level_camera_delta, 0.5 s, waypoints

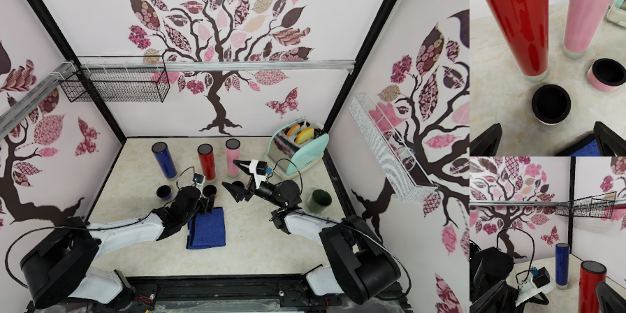R -11 519 360, -90 -24 36, 37 2 93, 91. L -133 709 392, 23 57 79, 95 2 -30, 90. Camera 798, 0 77 64, 100 0 0

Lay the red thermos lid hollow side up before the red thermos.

done
